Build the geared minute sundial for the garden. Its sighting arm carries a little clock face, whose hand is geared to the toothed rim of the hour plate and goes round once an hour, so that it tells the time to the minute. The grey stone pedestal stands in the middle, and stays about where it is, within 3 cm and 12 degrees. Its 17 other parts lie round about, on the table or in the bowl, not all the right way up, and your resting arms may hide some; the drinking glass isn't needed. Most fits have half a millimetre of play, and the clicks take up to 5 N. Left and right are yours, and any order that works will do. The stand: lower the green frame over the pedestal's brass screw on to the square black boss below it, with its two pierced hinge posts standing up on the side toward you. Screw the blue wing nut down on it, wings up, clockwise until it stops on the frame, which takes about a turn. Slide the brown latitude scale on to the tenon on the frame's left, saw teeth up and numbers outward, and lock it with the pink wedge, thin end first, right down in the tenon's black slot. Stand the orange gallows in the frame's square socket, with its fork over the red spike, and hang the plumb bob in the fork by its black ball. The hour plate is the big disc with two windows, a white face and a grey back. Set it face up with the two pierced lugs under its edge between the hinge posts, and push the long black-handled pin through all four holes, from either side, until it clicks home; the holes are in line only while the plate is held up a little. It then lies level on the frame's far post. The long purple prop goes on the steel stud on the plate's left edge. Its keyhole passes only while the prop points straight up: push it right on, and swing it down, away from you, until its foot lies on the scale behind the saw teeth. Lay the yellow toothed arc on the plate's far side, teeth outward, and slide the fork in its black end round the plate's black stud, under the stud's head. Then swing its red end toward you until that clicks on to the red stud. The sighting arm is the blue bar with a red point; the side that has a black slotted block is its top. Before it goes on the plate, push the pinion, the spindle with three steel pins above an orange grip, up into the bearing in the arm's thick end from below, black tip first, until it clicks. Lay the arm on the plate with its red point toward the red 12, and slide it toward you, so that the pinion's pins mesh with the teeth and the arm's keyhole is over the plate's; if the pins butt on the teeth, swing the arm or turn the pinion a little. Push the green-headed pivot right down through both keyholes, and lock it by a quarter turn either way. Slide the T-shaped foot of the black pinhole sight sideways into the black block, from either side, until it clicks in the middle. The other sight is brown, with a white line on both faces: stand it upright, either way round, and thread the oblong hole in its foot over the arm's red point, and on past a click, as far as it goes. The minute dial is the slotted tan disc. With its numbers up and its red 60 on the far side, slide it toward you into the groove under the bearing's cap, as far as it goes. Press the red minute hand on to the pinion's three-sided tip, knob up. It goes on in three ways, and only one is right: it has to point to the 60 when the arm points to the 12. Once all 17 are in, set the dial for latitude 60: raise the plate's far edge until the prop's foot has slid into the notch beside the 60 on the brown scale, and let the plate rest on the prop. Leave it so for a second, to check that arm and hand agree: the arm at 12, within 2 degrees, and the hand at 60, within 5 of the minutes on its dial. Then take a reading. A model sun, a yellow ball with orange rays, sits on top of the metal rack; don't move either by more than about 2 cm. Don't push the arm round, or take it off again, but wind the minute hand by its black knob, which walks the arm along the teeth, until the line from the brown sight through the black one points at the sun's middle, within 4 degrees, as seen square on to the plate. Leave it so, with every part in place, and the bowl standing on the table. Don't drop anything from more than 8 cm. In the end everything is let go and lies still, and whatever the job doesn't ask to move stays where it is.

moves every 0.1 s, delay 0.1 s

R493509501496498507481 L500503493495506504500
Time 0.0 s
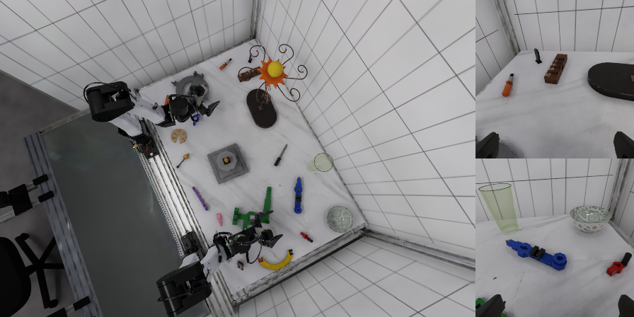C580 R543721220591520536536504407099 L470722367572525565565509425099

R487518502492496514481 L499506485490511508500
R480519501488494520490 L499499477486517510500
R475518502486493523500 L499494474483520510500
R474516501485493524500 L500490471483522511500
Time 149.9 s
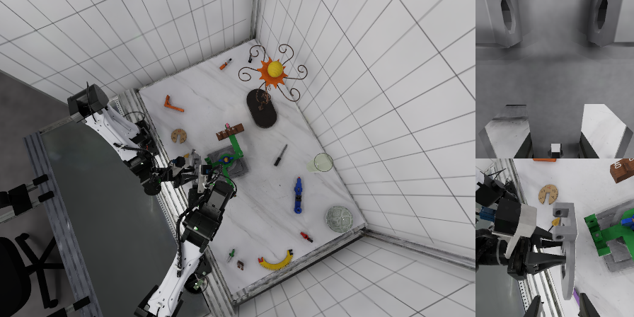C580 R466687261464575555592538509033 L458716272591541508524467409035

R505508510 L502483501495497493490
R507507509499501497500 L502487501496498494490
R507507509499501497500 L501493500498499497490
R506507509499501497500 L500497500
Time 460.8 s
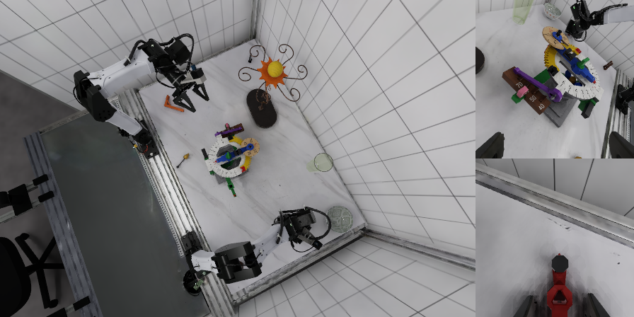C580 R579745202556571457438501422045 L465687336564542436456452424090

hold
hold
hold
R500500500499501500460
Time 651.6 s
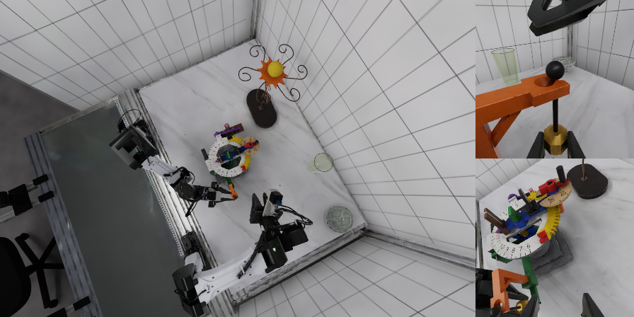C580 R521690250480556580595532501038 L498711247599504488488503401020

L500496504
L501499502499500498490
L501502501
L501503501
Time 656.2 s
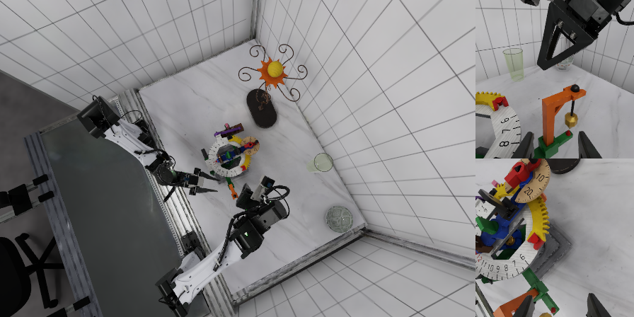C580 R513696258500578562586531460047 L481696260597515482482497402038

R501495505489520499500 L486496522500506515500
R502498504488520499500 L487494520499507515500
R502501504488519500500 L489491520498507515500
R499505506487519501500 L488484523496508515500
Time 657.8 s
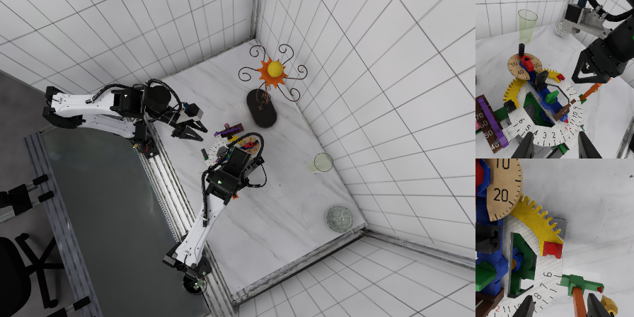C580 R501698271515598515549506413047 L471676307577549459473466410038

R499510503489514498500 L486506524493512513500
R499510507490513498500 L486504529493511512500
R501508504491510497500 L488502518494510509500
R503508502494506498500 L491506516495509507500
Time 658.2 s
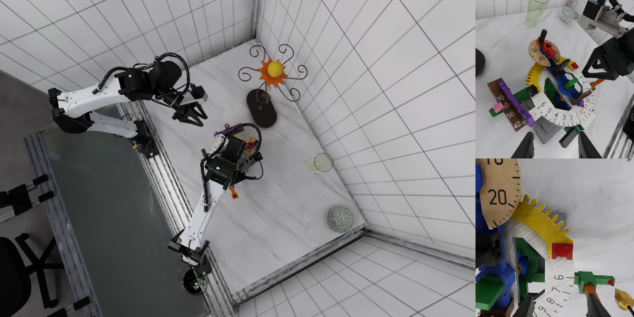C580 R499700274515599508542501409047 L470677319571555455475459412038

R505508498497503498500 L492510517496508507500
R507507499499501498500 L495510523496506506500
R507508501500500498500 L497509522496505506500
R506505503 L495505509496505503500
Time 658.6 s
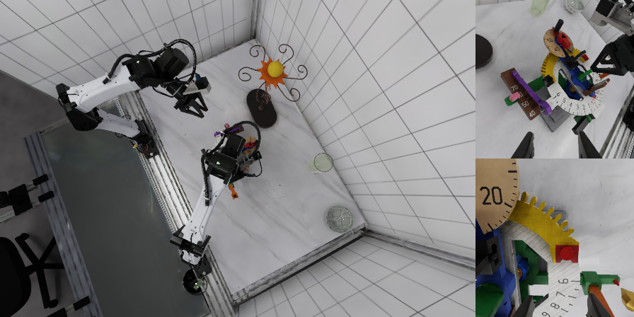C580 R499703274514599505541499409047 L469682327565558452476456414038

R507502501 L495505503497505503500
R507500499500500498500 L495506501497504502500
R507500498 L497508503497502503500
R507499497 L498508504497501503500
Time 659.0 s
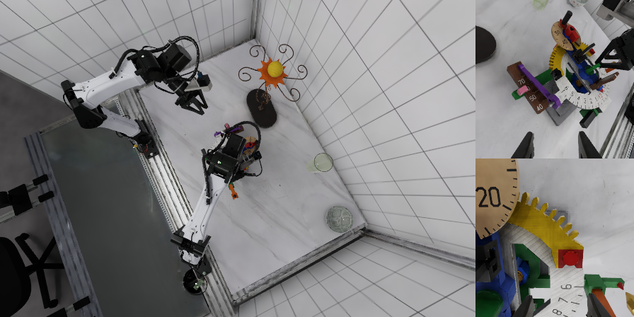C580 R499704275513599506541500409047 L469684330563560451476455414038

R507499497 L498508502496501503500
R506499497 L498509502496501503500
R506499497 L498511503496501503500
R506500496 L497512502496501504500
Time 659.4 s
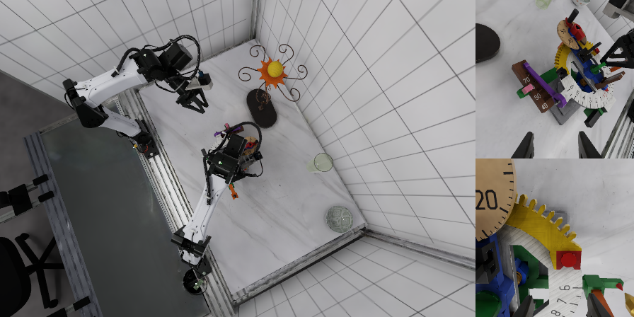C580 R499704275513599506541500409047 L469685331563560452477455414038

R506499496 L497512501496501504500
R507498497 L498509499496501503500
R507496498 L497507499496501503500
R506496498 L497505498497501502500
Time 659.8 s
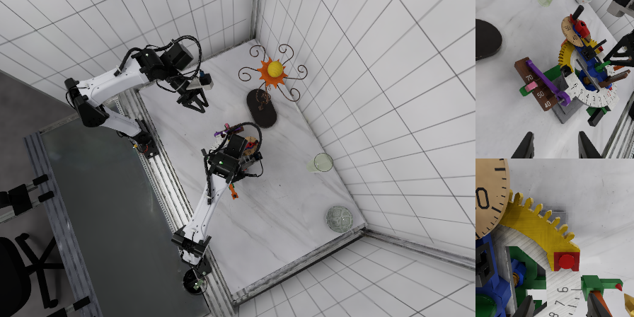C580 R499705274513599505541499409047 L469687332563561451477454414038

R506496498 L498505498497501502500
R506496498 L498505498497501502500
R506496498 L498504498497501502500
R506496498 L498504498497501502500
R505496498 L498504498497501502500
R504496498 L498504498497501502500
R503496498 L498504498497501502500
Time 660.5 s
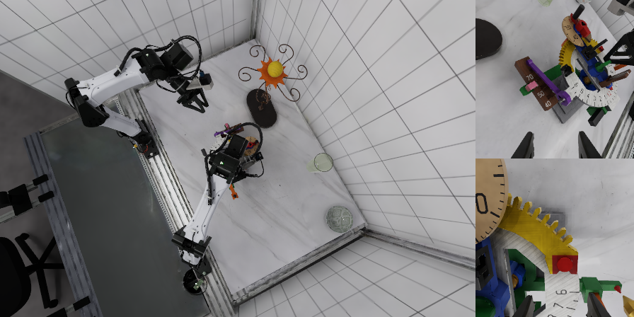C580 R500704274513599506541500409047 L469687332563561451477455414038

R503497498 L498504498497501502500
R503498499 L498503497497501502500
R503498499 L498502497497501501500
R503498499 L498500497
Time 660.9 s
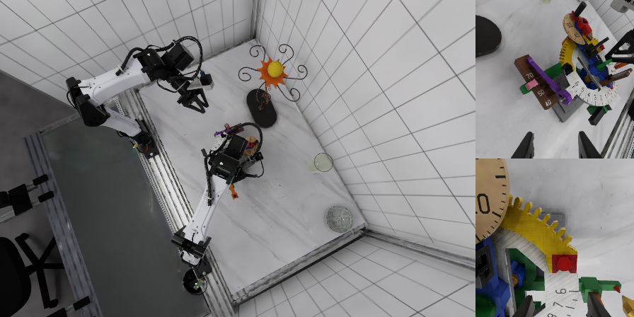C580 R500704274514599506541500409047 L469688332562561450478453415038

R503498499 L498500498
R503498499 L499500498
R502498499 L499500498
R502498499 L499500498
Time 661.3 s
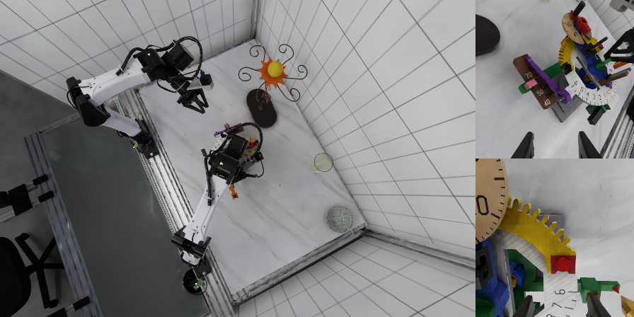C580 R501704274515599505541499409047 L468689332562561450478453415038

R501498499 L499499498
R500498500 L499499498
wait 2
R501504501
R502508503501500500500
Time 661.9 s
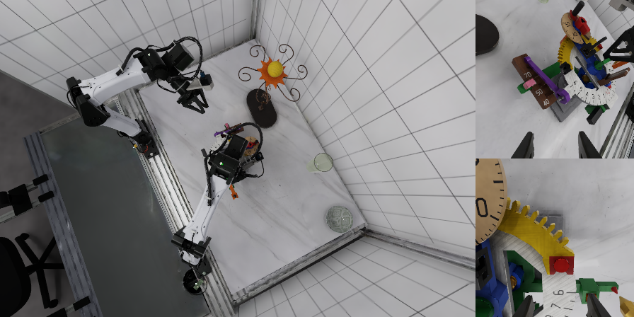C580 R501705274515599505541499409047 L468688332561560449477452415038

R502511503
R502508503
R502504503
R501503503
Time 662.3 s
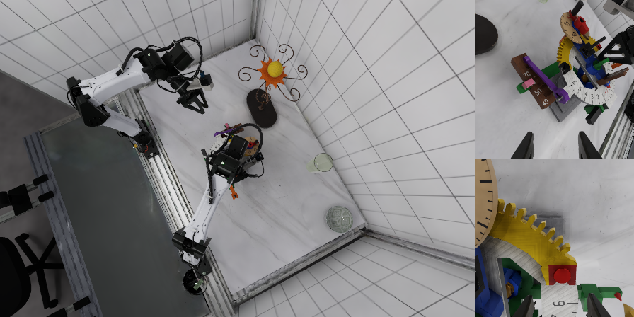C580 R502707274515599505541499409047 L468688332561560449477451416038

R501506502
R501509501
R501507501
R501506500
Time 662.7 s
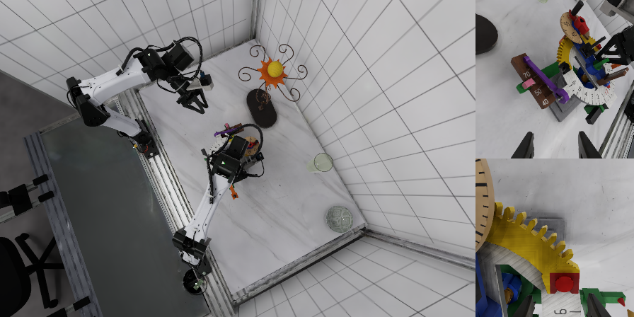C580 R502709274515599505541498409047 L468688332561560449477451416038

R500505499500500501500
R499504499
R499502500
R499502500
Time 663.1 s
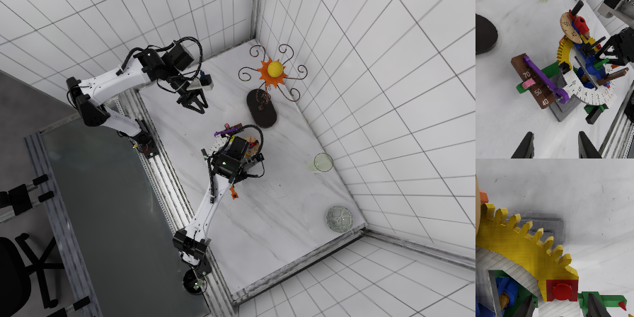C580 R502710274515599505541498409047 L468688332561560449477451416038

R499502500
R499502500
R499502500
R498502500
R498502500
R498501500
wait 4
R499500501501500501460
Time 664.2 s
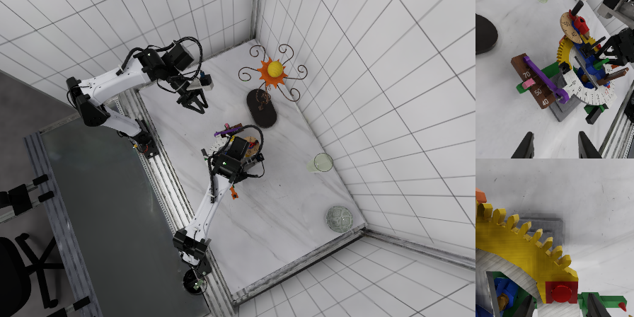C580 R502710274515599505541498409047 L468688332561560449477451416038

R499500501501500501460
R499500500500500500467
R499500500500500500467
R499500500500500500467
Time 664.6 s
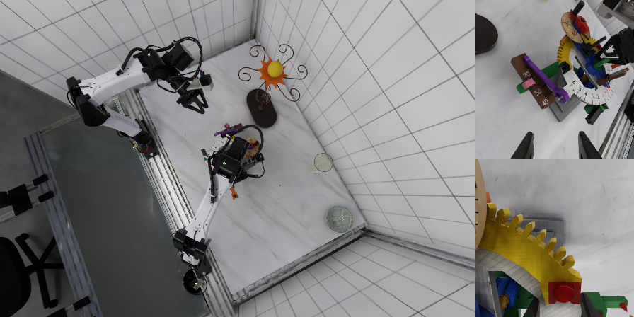C580 R502710274515599505541499409034 L468688332561560449477451416038

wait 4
R500493504504501494490
R501485507508503488490
R502480507510503484490
R502474508512503482490
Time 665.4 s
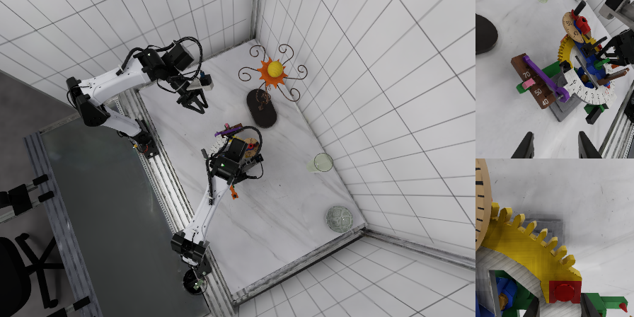C580 R502710273521598507540498408034 L468688332561560449477451416038

R501472509512503483490
R501473509512503484490
R500474508512502485490
R500474508513502485490
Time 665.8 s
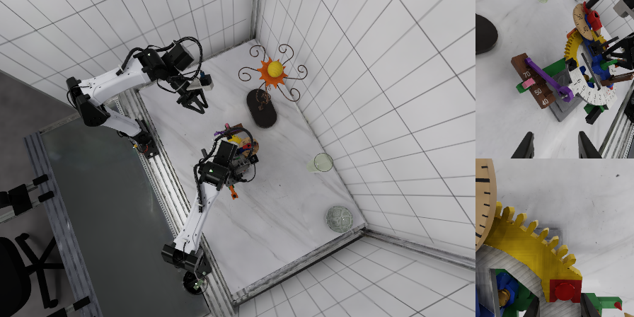C580 R501706273536592513540498408034 L468688332561560449477451416038

R499474507513502485490
R498474507512503485490
R498474507512503485490
R497475507512502485490
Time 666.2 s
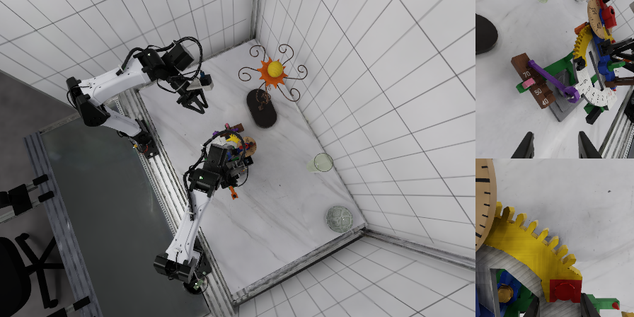C580 R500703272546587518539497408034 L468688332561560449477451416038

R496475506513502486490
R496475505513502486490
R496475505512503486490
R495476505512503486490
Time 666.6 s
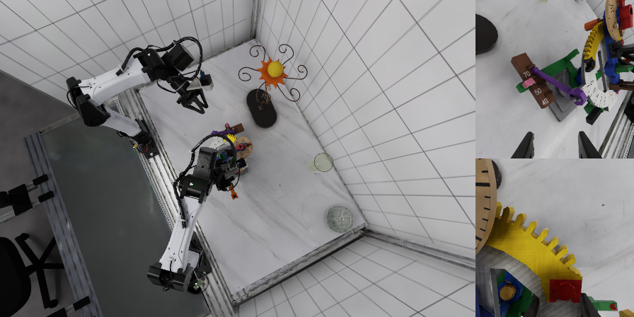C580 R498699272557579523539498408034 L468688332561560449477451416038

R494476504512502486490
R494476504513502486490
R493479504512502489490
R493482504510501491490
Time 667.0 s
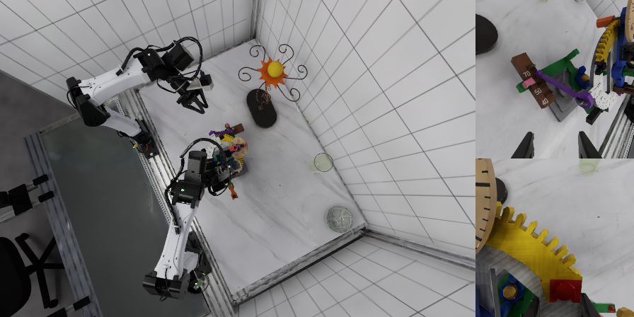C580 R496697271566570527539498408034 L468688332561560449477451416038

R492485503508500493490
R492487503508500495490
R493488504507500497490
R495489505506500499490
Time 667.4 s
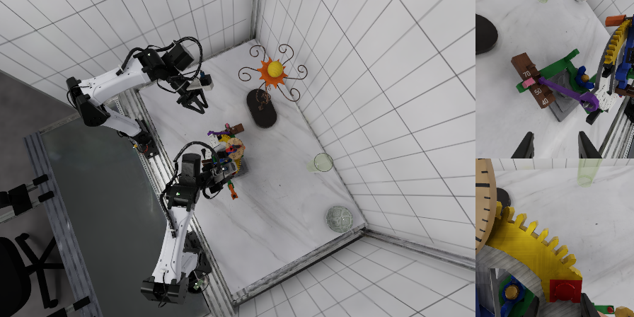C580 R495695270570565529539499408034 L468688332561560449477451416038

R495490505505500499490
R495490505505500500490
R495490505505500500490
R496490505505500500490
R495490505505500500490
R495490505505500500490
R496490505505500500490
R495490505505500500490
R495490505505500500490
R496490505505500500490
R496490505505500500490
R496490505505500500490
R495490505505500500490
R496490505505500500490
R499497500501500499490
R502502496497501499490
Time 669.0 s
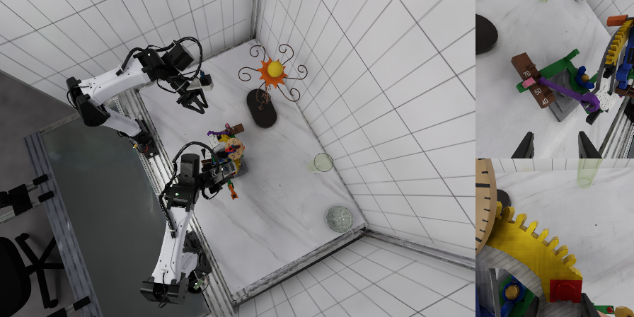C580 R495695270571565529539499408034 L468688332561560449477451416038

R503503496496501499490
R505507497494500503490
R508511497492500506490
R507512498491500507490
R507512499490499508490
R507512499490499508490
R506511498491499506490
